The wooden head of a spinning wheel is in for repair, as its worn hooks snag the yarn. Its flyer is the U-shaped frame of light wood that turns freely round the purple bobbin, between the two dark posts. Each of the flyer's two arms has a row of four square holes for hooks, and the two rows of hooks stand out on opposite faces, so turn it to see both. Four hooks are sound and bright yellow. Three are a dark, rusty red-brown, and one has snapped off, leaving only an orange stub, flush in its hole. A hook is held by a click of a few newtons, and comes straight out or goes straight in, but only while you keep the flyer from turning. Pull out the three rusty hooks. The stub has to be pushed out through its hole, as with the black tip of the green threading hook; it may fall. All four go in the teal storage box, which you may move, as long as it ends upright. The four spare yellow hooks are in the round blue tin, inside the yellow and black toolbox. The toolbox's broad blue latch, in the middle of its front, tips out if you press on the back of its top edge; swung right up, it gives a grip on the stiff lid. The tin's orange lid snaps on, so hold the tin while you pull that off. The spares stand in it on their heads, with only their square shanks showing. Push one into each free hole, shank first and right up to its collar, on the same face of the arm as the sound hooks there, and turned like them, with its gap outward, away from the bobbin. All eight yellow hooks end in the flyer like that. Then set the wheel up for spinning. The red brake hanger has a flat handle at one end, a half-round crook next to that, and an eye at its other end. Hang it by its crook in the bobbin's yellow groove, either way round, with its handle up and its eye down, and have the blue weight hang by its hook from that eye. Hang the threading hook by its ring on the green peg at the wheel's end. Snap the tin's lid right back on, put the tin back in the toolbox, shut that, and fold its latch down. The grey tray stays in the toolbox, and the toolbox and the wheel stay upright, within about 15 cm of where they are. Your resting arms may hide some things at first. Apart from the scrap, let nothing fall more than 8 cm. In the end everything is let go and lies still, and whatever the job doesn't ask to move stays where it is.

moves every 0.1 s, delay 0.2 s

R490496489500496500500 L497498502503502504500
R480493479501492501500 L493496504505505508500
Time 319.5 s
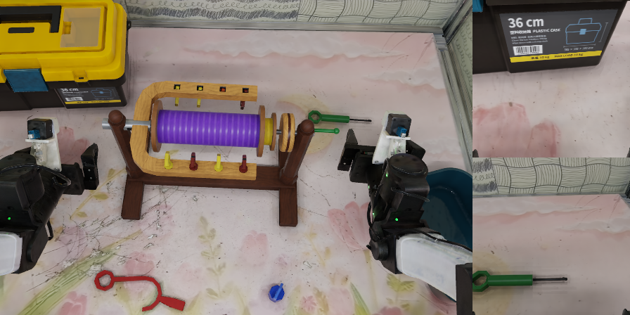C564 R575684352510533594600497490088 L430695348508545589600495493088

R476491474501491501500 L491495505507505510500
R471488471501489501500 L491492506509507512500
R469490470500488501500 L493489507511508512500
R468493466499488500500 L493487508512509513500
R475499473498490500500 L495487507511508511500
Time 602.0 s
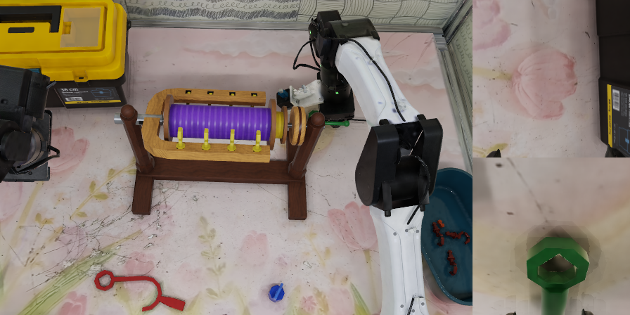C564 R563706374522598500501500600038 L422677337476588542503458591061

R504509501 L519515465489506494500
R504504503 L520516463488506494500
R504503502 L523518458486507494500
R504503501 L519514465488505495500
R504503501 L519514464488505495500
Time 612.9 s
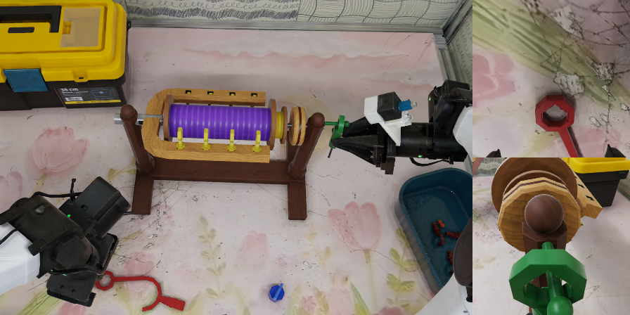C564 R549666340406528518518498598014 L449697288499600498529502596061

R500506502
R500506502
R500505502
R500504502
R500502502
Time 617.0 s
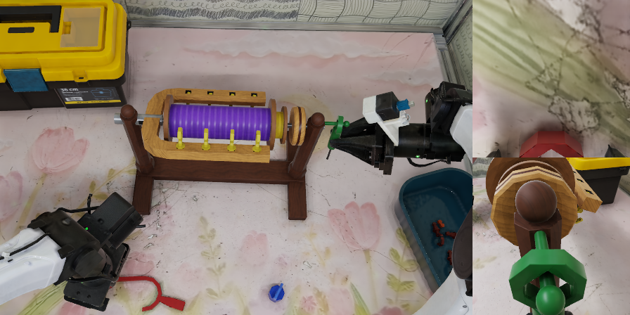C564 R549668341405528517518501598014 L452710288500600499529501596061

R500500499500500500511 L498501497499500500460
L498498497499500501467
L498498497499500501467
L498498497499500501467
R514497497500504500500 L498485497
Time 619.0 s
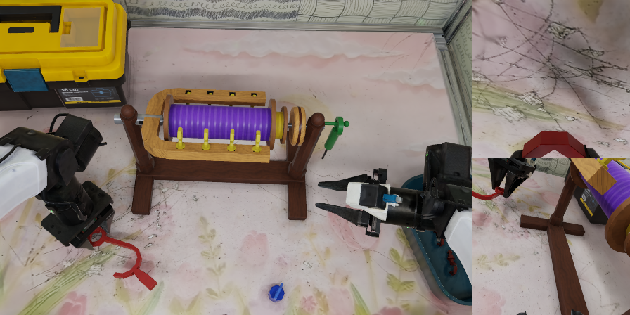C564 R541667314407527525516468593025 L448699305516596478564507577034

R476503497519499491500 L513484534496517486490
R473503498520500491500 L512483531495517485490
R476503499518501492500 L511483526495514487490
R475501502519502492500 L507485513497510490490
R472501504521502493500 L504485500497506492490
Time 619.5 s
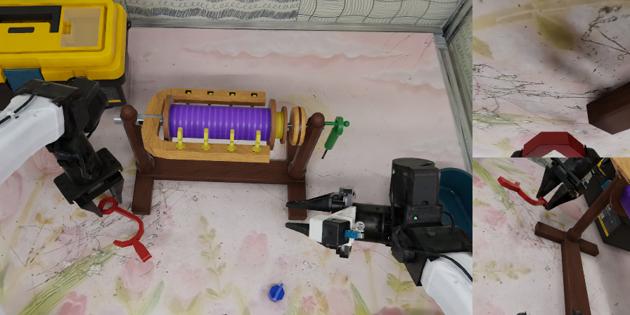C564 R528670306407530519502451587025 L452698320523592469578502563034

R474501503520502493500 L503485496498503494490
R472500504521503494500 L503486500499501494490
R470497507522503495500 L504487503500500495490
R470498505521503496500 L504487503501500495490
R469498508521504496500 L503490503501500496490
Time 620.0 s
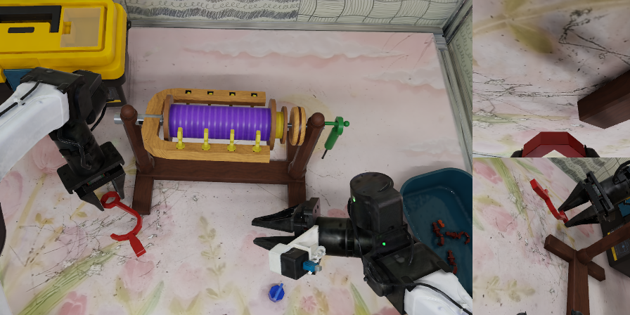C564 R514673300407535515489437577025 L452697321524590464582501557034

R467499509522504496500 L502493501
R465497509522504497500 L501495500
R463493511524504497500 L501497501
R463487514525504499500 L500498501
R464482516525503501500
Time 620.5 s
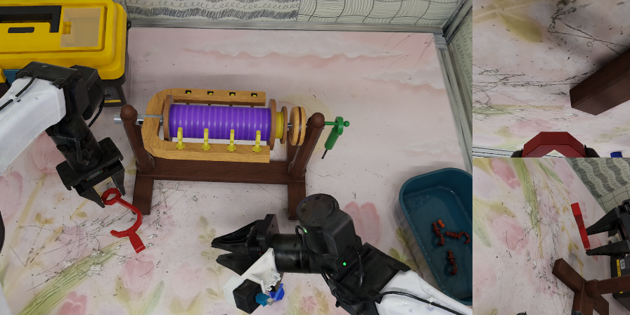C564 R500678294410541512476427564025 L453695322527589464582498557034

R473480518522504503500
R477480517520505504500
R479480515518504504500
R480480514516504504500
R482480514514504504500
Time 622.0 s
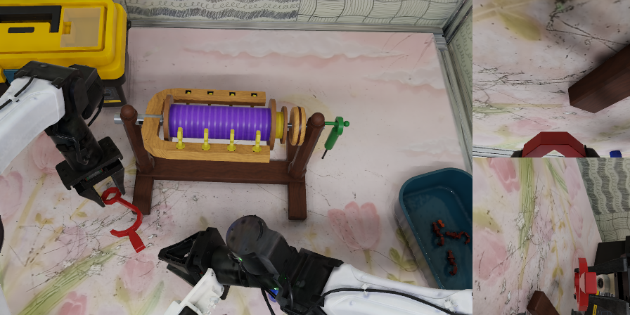C564 R481680291412545517465415539026 L453694322528589465582497557034

R495481512507504506500
R495483511506504506500
R497486508505503505500
R498491505503502503500
R499495502
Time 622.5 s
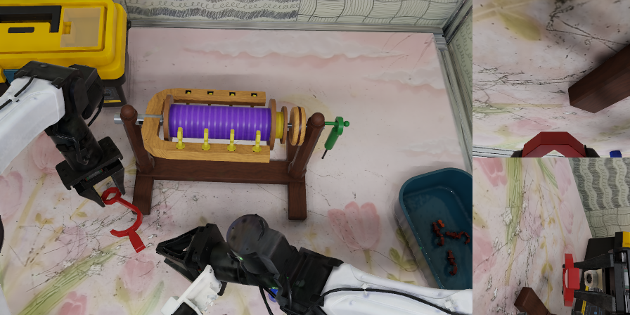C564 R480678294411541521468412536026 L453694322528589465582497557034

R500498500
hold
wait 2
R492501501500499500510
R485502503500499500510
R485502504500499500505
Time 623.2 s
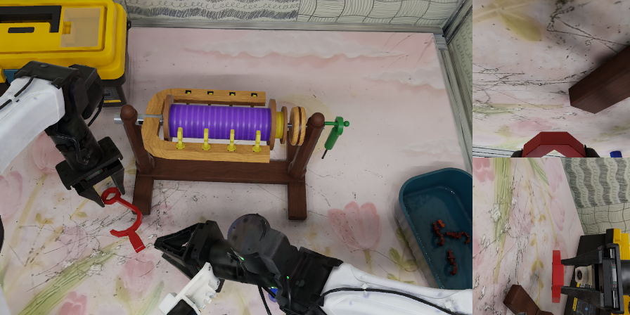C564 R479676295411538524471411535028 L453694322527589465582497557034

R485507504
R487509504
R486509504
R491507504
R493506503
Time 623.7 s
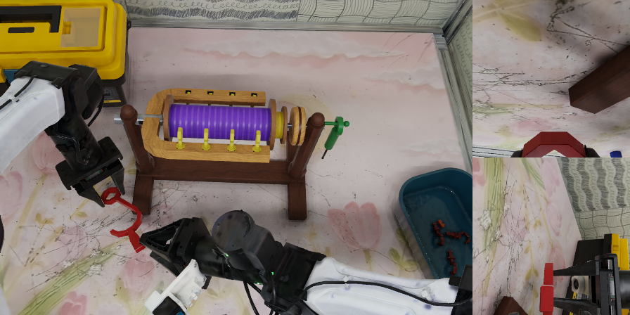C564 R474676296410538522471411534035 L453694322527589465582497557034

R492506503
R491508503
R491509503
R491509503
R493507503
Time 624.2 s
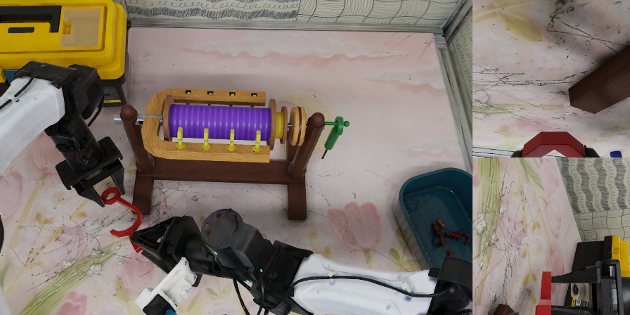C564 R470677297410537523471410533035 L453694322527589465582497557034

R496506502
R499506501
R499506501
R499506501
R499507501
R499506500
R500504500
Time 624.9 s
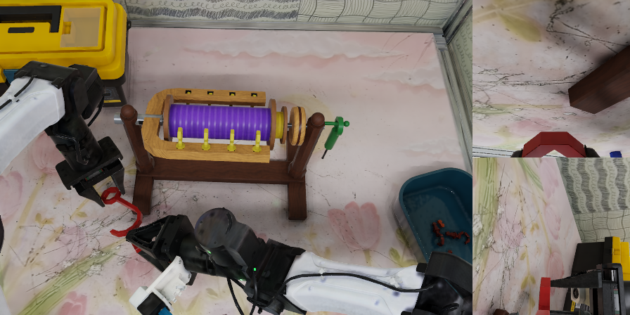C564 R468678297410537523471410533035 L453694322527589465582497557034

hold
hold
hold
R500500500499500500465
R500500500499500500465
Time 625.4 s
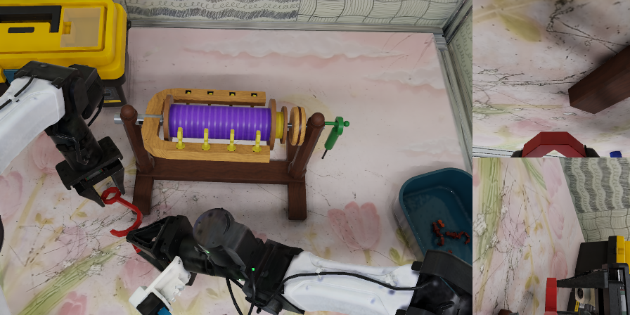C564 R468679297410538523470411534035 L453694322527589465582497557034

R500500500500500500486
R500500500500500500493
R500501500500500500493
R500501500500500500493
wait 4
L501500500500500500519
L501500499500500500519
L501500499500500500518
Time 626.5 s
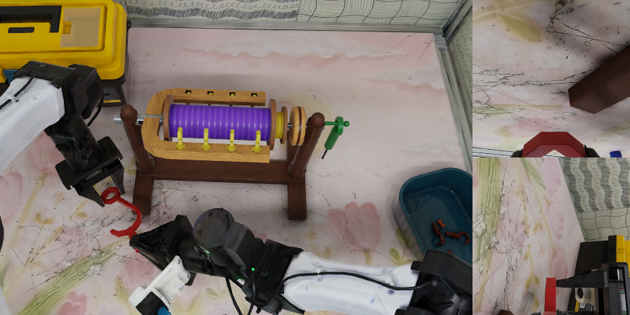C564 R468679298410538523471411535008 L453694322528589465582497557034

hold
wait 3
L498493502
L495486505
L493478508
L491475506
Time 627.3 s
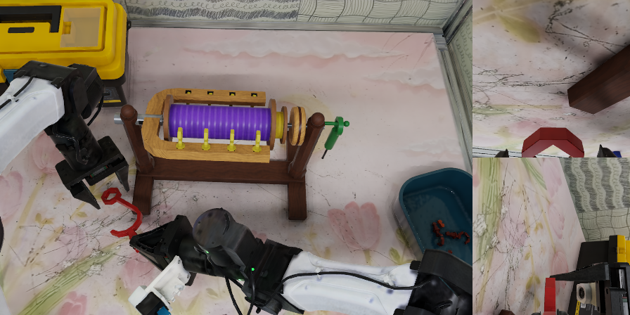C564 R468679298410538523471411535008 L453694323528590466582497557052

R510495499495504500493 L491484500496500501500
R519491498490509499493 L493494494494501501500
R530487497485513499493 L495501491494502501500
R537484497481516499493 L496503493494501501500
R540489497478518498493 L497503495495501501500
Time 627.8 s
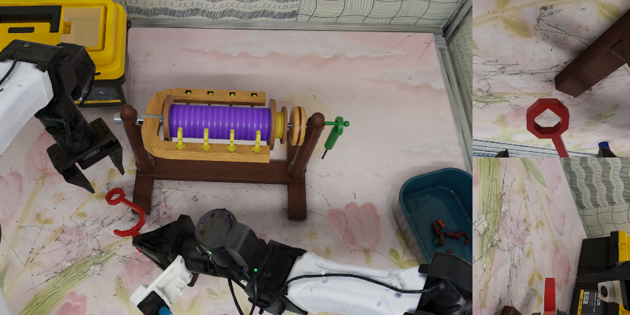C564 R470677297411539525473412539008 L452686326529591469581494558052

R542496498475519497493 L497504496496501500500
R544501498474520495493 L498504497497501500500
R545503498474520495493 L498505498497501500500
R546503499474520495493 L499505498
R546501499474521495493 L500503499
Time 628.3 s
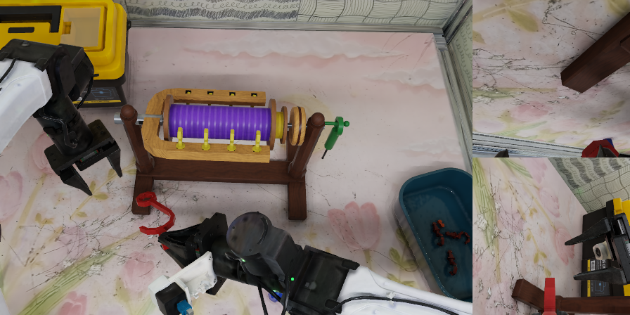C564 R482667295415542532485423562008 L451686325529590466581496558052

R544499498475520495493 L510500489504500497500
R542494498476519496493 L520499478508500495500
R533495499481515497493 L521497477509500494500
R530496499482514497493 L530491480514499491500
R529498498483513497493 L535491483517498489500
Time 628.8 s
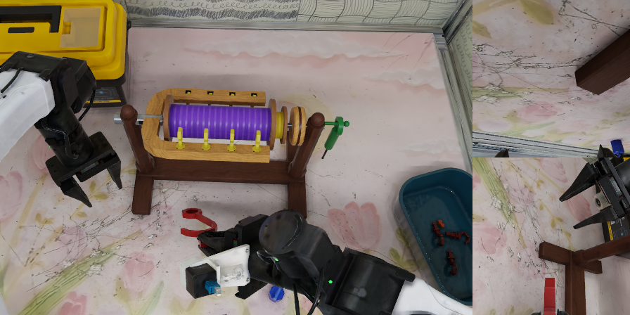C564 R497663295424553536498442582008 L452689319528589464582497557052

R530495498483514498493 L537495476517498488500
R531491497484514499493 L540494476518498487500
R531490495483513499493 L540493479518497486500
R530491495483513499493 L540493481518497486500
R530492493482513499493 L541493481517497485500
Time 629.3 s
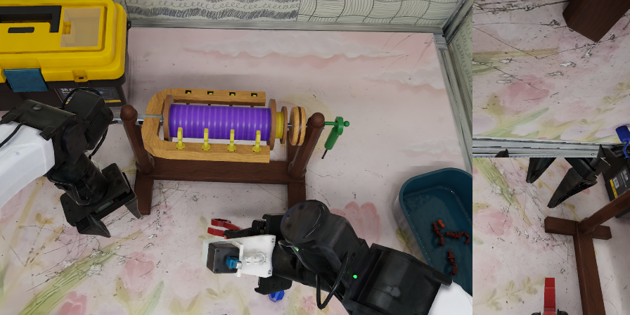C564 R506661295430561538511457590008 L462687306534591477583482553052

R530493492482512499493 L542493479517497485500
R530492491482512499493 L541492479517496485500
R530492491483512500493 L541491480517496484500
R529492489482511500493 L541491482517495484500
R529492489482511500493 L540491483517495485500
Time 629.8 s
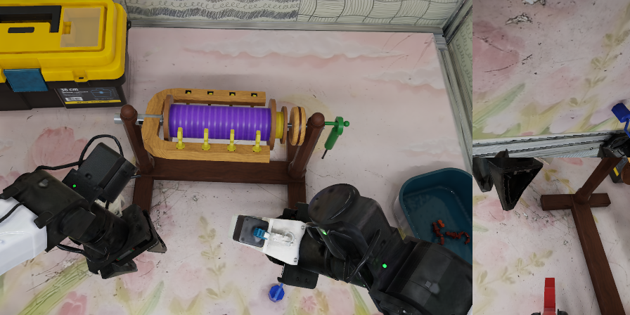C564 R516656296437568538526473593008 L474687292544589491581464546052

R529493488482511500493 L541490483517494485500
R528494487482511500493 L541488484517494484500
R528496486482510500493 L541487484517493483500
R522505485484508500493 L541486484517492482500
R516515484487506500493 L541484484517492481500
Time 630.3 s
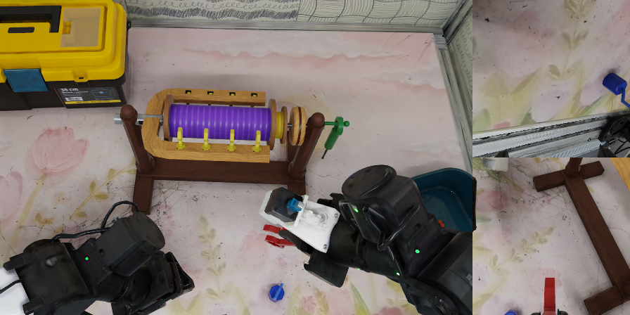C564 R526652296442574535541489590008 L487688278553585503578449536052

R511522483489504500493 L541482484517492480500
R508528484491503500493 L542486490515492480500
R505528488493502500493 L541490495512492482500
R502525491495501500493 L538495499510492484500
R500516494 L531492500507493485500
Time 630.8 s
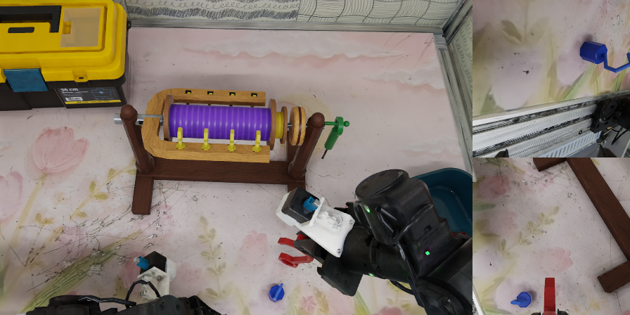C564 R531658292446578531547498588008 L498689267562577517573436525052

R499508497 L527491503505494485500
R499502497 L523492506503495486500
R499501497 L520495506502497488500
R500502496 L517495504501498490500
R501502496 L516493504501498490500
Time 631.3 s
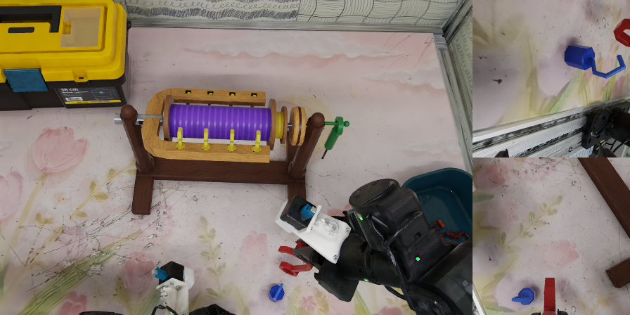C564 R531663292446579530548500588008 L506693267565572525568431523052

R501502496 L516493503501499490500
R501502496 L515494503501499491500
R501502497 L515495504501499491500
R500502497 L513493503501499491500
R500501498 L511491502501499491500
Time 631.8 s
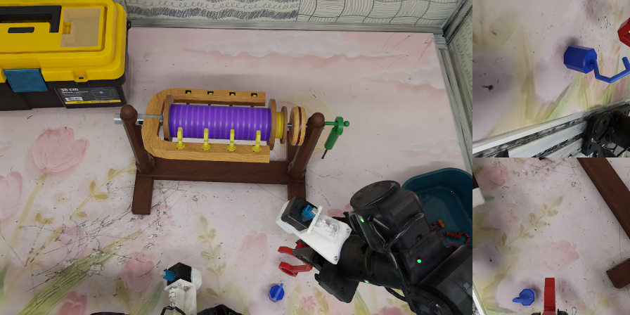C564 R531663291446578530549500587008 L509695268565571525567430523052

R501501499 L509489502501500492500
L508489502501500492500
R501501499 L507490501501500493500
L507490500501500493500
L507491500501500493500
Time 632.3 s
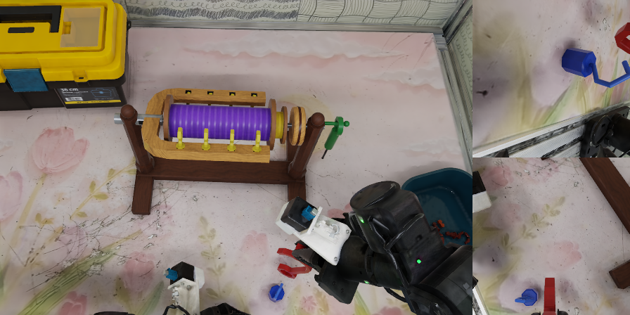C564 R531663291445578529548501588008 L510696268566570526566429523052

L506491500501500494500
L505492500501500495500
L504493500501500497500
L502496501
L500497501
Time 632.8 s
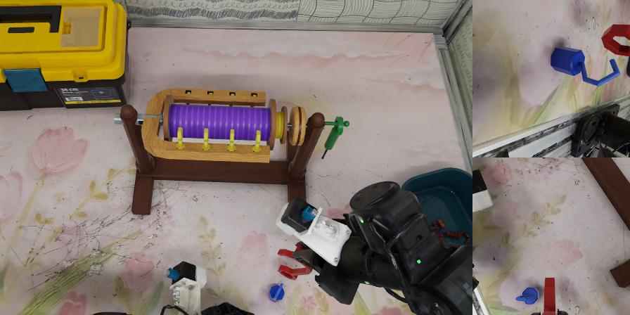C564 R531663291445579529548502588008 L512694268570567526563426523052

L499498501
hold
hold
L499502500
L499502500
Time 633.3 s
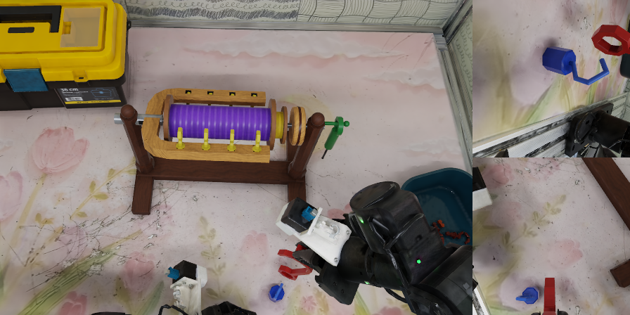C564 R531663291445579529548502588008 L512693269571565527561424523052

L499502500
L499502500
L499502500
L499502500
R499498494502498502493 L499502500
R499497489504496503493 L499502499
R498496485504494503493
R496496485504493503493
R496499489502495501493
R496502491501495500493
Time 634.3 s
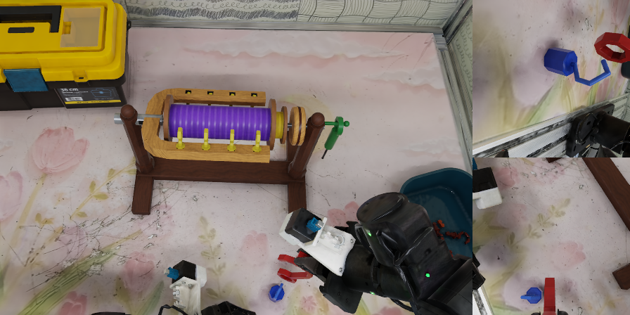C564 R531661288442576530545500589008 L512693269570566527562425523052

R496503492500496500493
R497502493500496500493
R496501492501496500493
R496501491501495501493
R496501492501496500493
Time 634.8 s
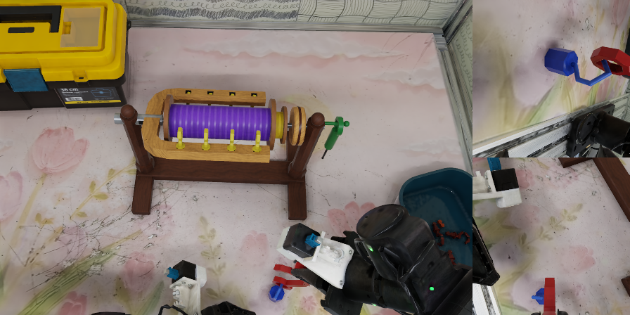C564 R530661284439575527539499592008 L512693269570566527562425523052

R498501496
R498500498
hold
hold
hold
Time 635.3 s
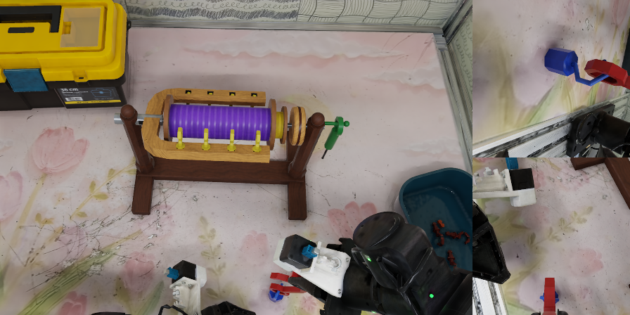C564 R528661281438574524535498594008 L512693269570566527562425523052

R500496502
R500492502
R500486502
R500481503
R500476506
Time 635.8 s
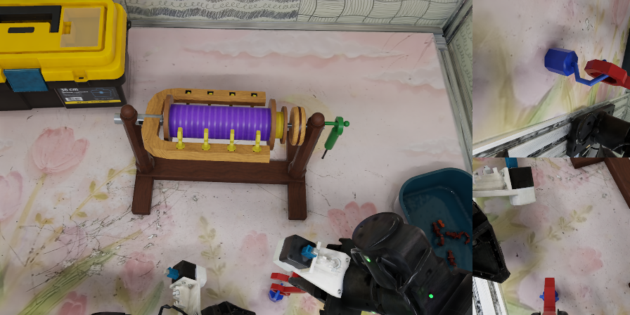C564 R529661281438575524535498594008 L512693269570566527562425523052

R500474508500502501493
R499474513500508501493
R498475515500513501493
R498480519500520501493
R499482522500525501493
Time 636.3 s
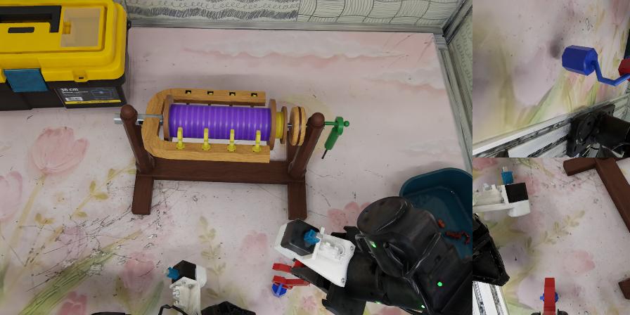C564 R528654284440575526539499592008 L512693269570566527562425523052

R500484525500528501493
R500482528500531501493
R500480529501532502493
R500480528501532502493
R502481528502533502493
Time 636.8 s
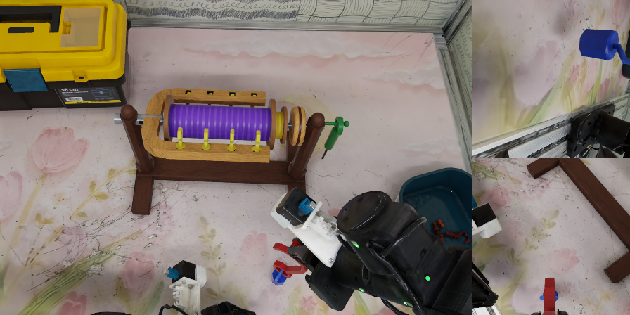C564 R527650290451578538562500579008 L512694269570566527562425523052

R504482527502533502493
R505481527502533502493
R505481527502533501493
R505482526502532501493
R506483525502532500493
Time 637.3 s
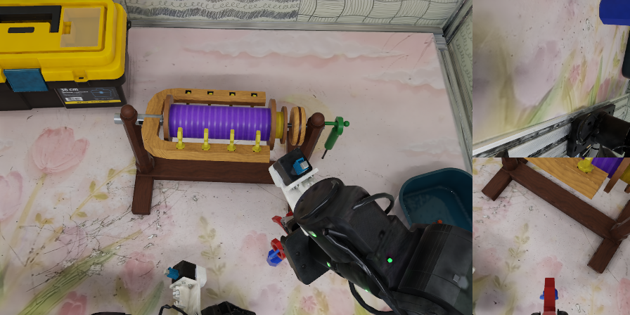C564 R525646299468580551585501552008 L512694269570566527562425523052

R507484524502532500493
R507483524502532500493
R507485526502529500493
R508486529502525499493
R509488530503519499493
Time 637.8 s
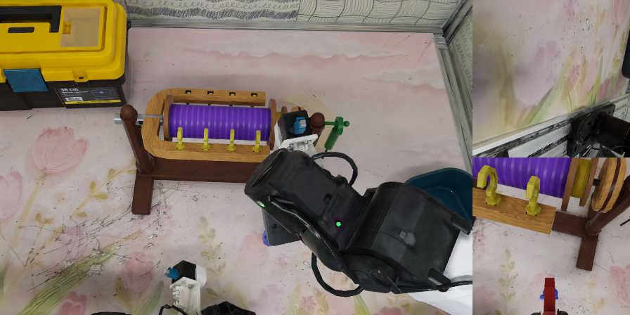C564 R524642307488581557598501519008 L512694269570566527562425523052

R509490531503513498493
R509492522503508498493
R506491521503505498493
R504492520503503498493
R503492521503502498493
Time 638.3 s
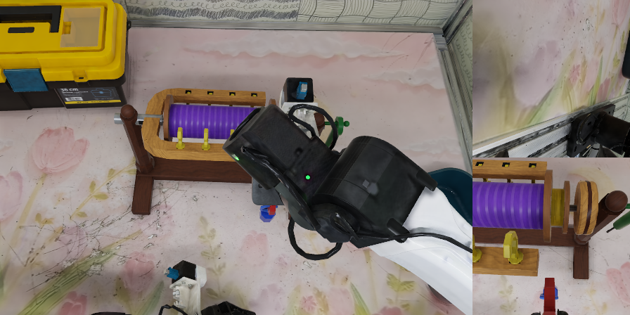C564 R524640316498582558600501501008 L512694269570566527562425523052

R503494516503501498493
R501493514503500499493
R499492514503499499493
R498492516503500500493
R498493517
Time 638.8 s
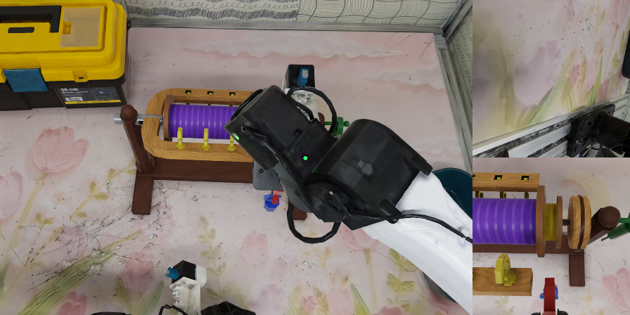C564 R525640321501581558600500499008 L512694269570566527562425523052

R498494517
R498493516
R498493512503500500493
R499493509503499500493
R499493508
